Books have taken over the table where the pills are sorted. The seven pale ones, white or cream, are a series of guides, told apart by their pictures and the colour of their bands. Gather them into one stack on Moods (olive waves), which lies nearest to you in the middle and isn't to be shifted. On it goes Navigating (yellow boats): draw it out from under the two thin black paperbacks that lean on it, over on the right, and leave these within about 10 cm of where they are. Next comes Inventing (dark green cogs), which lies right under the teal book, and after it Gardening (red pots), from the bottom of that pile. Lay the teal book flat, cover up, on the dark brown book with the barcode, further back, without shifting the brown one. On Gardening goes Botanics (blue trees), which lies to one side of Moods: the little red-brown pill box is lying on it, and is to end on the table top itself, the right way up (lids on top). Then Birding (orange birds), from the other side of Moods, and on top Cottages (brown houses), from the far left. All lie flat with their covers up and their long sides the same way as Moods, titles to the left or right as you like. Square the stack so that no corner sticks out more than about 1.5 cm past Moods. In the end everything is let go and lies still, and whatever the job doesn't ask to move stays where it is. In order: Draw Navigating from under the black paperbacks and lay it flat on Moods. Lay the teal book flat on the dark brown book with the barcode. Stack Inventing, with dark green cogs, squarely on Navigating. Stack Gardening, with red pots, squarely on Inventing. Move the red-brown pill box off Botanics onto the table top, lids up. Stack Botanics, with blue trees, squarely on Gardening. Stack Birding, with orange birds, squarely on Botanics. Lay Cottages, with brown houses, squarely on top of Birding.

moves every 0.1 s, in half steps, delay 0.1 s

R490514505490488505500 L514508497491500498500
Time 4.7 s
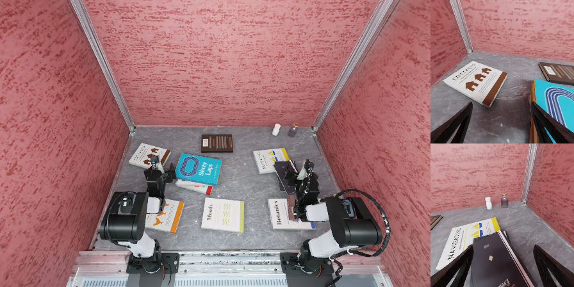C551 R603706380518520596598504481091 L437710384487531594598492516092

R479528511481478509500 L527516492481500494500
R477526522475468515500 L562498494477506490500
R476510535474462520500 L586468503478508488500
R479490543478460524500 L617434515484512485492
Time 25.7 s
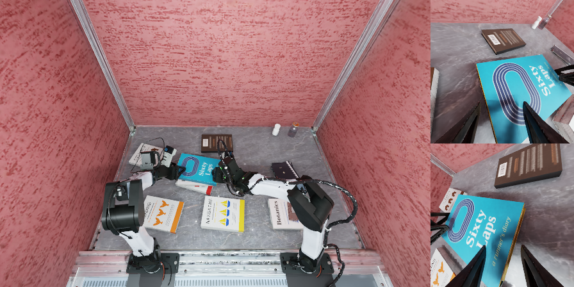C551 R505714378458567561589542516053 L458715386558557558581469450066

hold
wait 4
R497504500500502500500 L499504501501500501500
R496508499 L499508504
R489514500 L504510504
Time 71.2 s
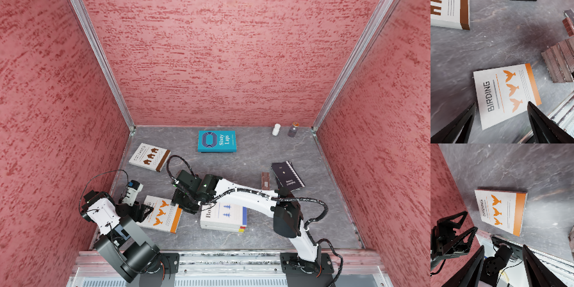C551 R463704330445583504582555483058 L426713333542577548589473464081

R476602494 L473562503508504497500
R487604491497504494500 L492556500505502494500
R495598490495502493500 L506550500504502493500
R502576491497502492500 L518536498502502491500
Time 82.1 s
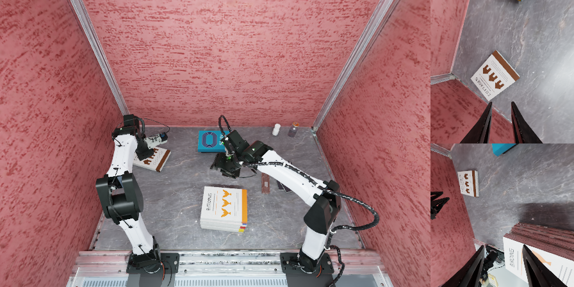C551 R502683362448583521582555487058 L422693395504591541547534419027

R429522589516514501500 L369528578486548544491
R433532582516514501500 L380542575489542539489
R435540576517514502500 L391556568489536536493
R445552563514512502500 L414576552490530529495
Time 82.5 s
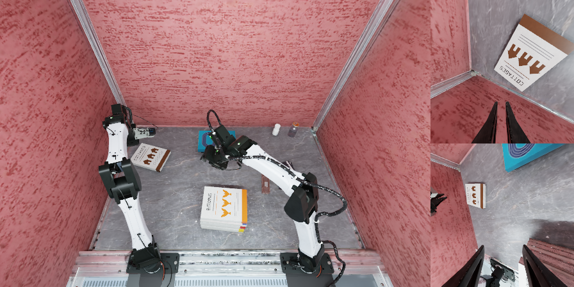C551 R492686374448581529581557487058 L400695414490590543521545413011

R450560557513510504500 L430588544492524523500
R460564550512508505500 L446596532492520517500
R465566544512508505500 L450592533496516516500
R470572535509508502500 L456588533499512513495
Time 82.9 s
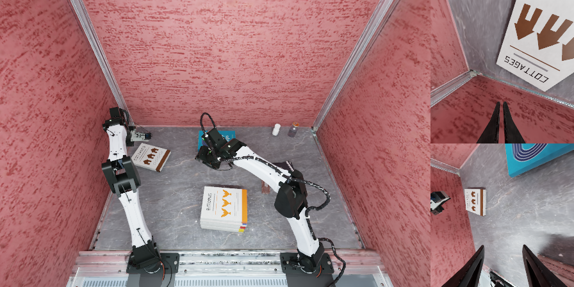C551 R485694381448579534580558488058 L389709422484589542506544410005

R476588529506508500500 L460586529499510510495
R481596523503508497500 L472582515499506504500
R487598518501506496500 L485578502
R491582513501506496500 L494566489494502497500
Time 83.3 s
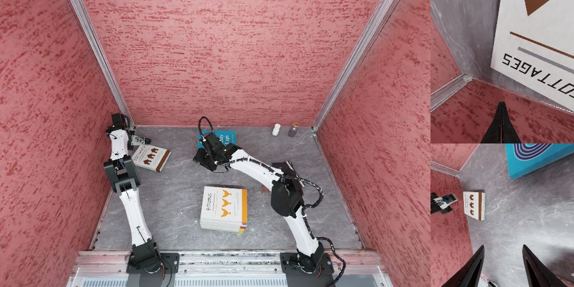C551 R483702384448577536580559488058 L385721427481588544500545410000

R493568510501506496500 L501558482490502496500
R496550507501506496500 L499534486493500496500
R497542506501506496500 L501530484493500496500
R499540504500506497500 L502532483491500495500
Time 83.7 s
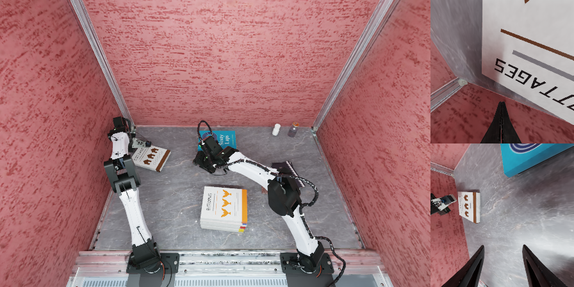C551 R482708385449578536580559488058 L384725427481588544499545410000

R500540503498504496500 L502532480491500495500
R500540503498504496500 L503534479491500495500
R501542501498504496500 L503534479491500495500
R503538500498504496500 L503524481491500495500
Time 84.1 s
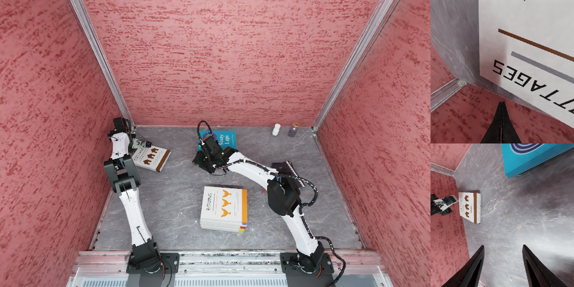C551 R481708385449577537580559488058 L384727426481588543500543410000

R503526500 L500506492
R499506501 L501502496
R497492503 L503502497
R497492503 L504500498
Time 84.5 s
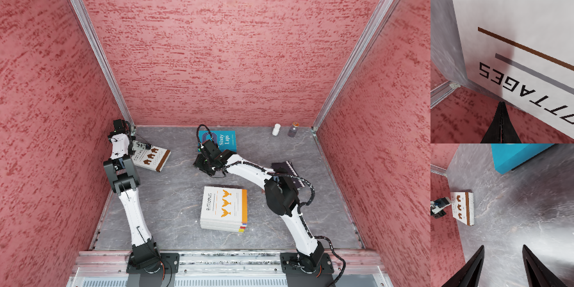C551 R482713385451579537581557486058 L384729424482590541501541409000

R500494500 L504500501
R500494500 L503500503
R500496500
R500494500
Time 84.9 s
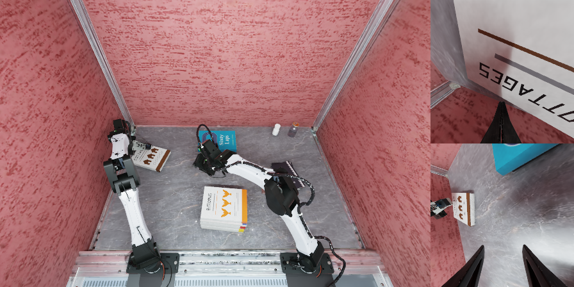C551 R482713385451579537581557486058 L384729424482590540501541409000

R500496500
R500494500
R500496500
R500496500
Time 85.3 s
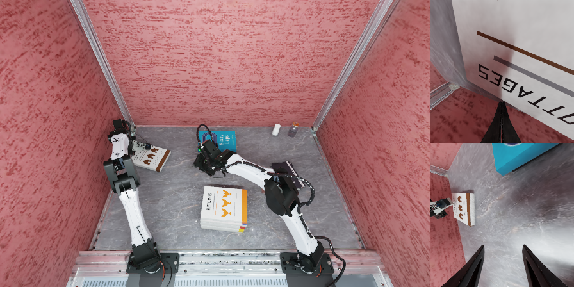C551 R482713385451579537581557486058 L384729424483590540501541409000

R500496500
R500496500
L504504501
R500498500 L507512501
L513520498499500499500
L520532493496500496500
R500500500 L546540480488502486500
R500502500 L572544469485502475500
R500504500 L599530460483502463500
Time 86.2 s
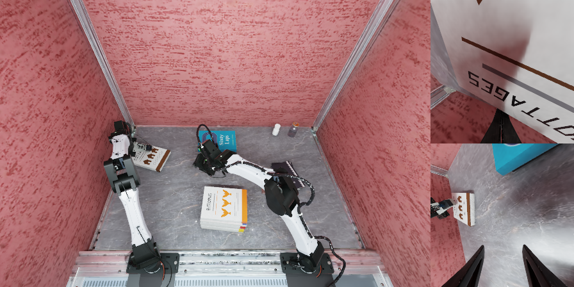C551 R482713385451579537581557486058 L385732423484591539501540408000

R501506499 L631524449480504451500
R503508500 L655510444481506450500
R503512500 L670498439481508453500
R503514500 L674498437483508463500
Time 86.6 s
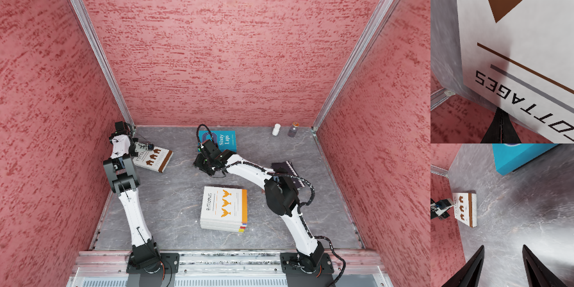C551 R482713385451579537581557486058 L392731421493592539507540409000

R504516498 L666498440486508471500
R503514500 L653500440489504476500
R503516500 L640504442489502479500
R503514500 L635506442489502482500
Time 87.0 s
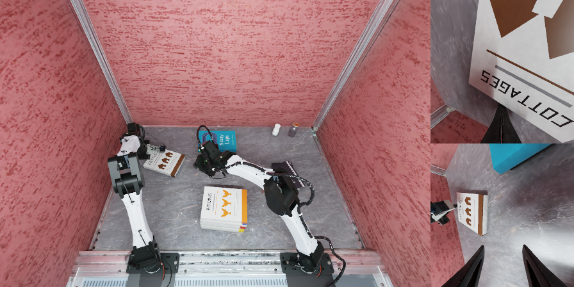C551 R482715385451579537581557486058 L414730414504593536508536407000

R503516500 L629504442489500482500
R503518500 L630506438488502484500
R501516501 L630506435488502484500
R501518501 L616508436485504486500
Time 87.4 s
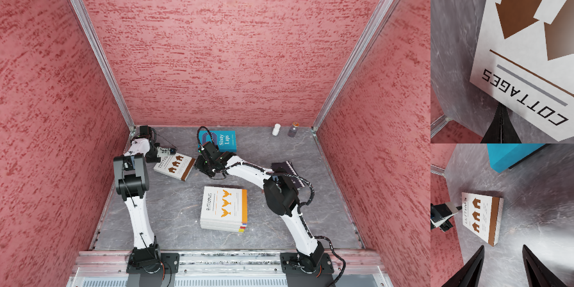C551 R482716385451579537581557486058 L427729410507593536509536407000

R503522500 L602512433482504487500
R503524500 L554496444483498492500
R503524500 L511480450481494497500
R501524501 L501458452475478485514
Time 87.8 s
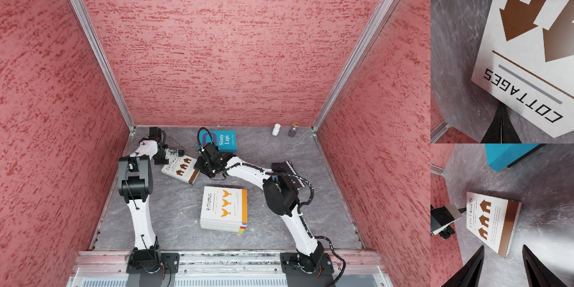C551 R482718385451579537581557486058 L437728407508593535509534407000

R501526501 L504440452468466473508
R501528501 L517444458463450461515
R501530501 L521462462458438451508
R503532500 L527492459452432445517
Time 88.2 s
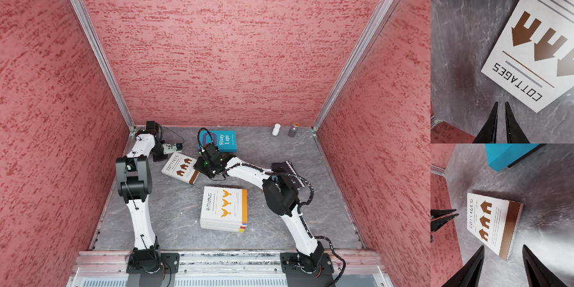C551 R482718385450578538580558487058 L437719405514595528526523406014

R503536500 L531508455447432443511
R504538498 L531504458447432443517
R504538498 L531492469452432443512
R504540498 L531484475455432442517
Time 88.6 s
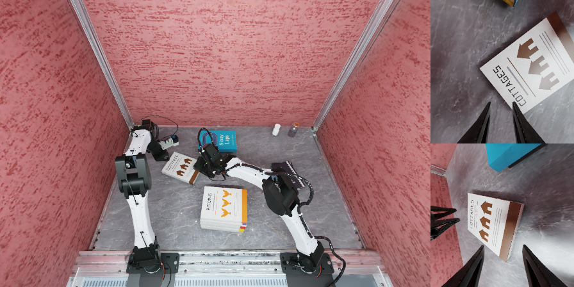C551 R482719385449577538580559487058 L438719403531594516557494418036

R504540498 L530484479455432442511
R503540500 L528494482459438447517
R503540497 L525504485462442449511
R504540498 L519524485473462464506
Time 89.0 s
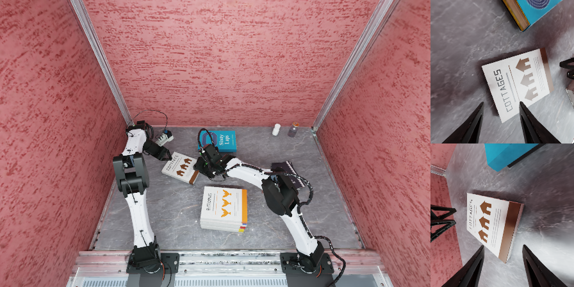C551 R482720386449577539580559487058 L440718403550585514576464446060

R504538498 L515548484482480478500
R504538498 L515552481487492488500
R506538497 L515548481488498492500
R506538497 L512528484493498493500
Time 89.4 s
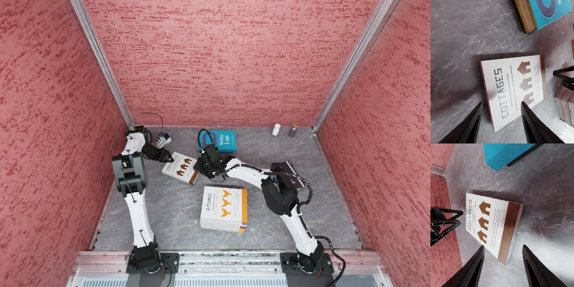C551 R482720386449577539580559487058 L441723401555583512577455455060

R506536497497500494500 L512516487494500495500
R504534496 L512510487494500495500
R504534498 L512506487494500495500
R504534498 L512506487494500495500
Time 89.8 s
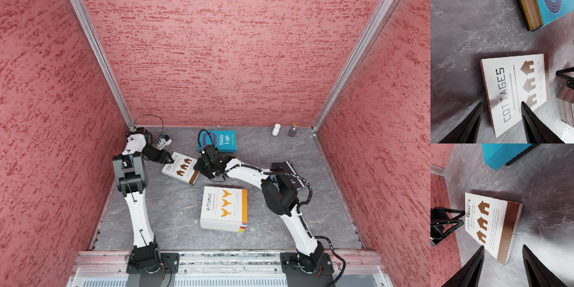C551 R482721386450577538580559487058 L441725401555583512577455456060

R504530498 L512506487494500495500
R504520498 L511506485494500495500
R501506499 L508504488
L505500494
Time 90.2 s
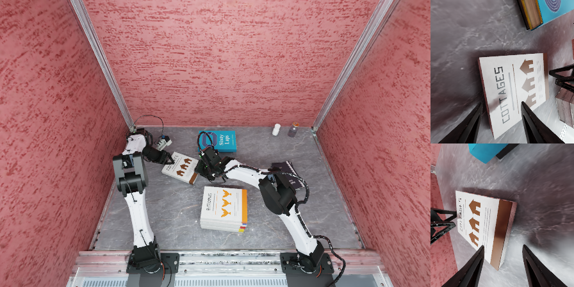C551 R482725385451579537581557486058 L441726400557582511577453457060

R499496501
R500496500
hold
hold
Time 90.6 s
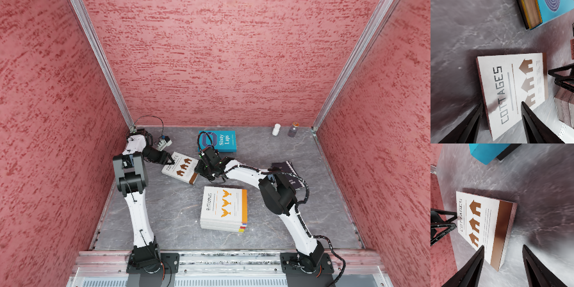C551 R482725385451579537581557486058 L442726399557581511576452457060

hold
R499496499
R499496499
R500496500
R500496500
R500496500
R487498499499508501500 L493498502500506500500
R473498497499516501500 L485498505500514500500
R469504499499514501500 L489502512501512501500
R469510501500508503500 L492512514504506501500
R482522508 L501518501
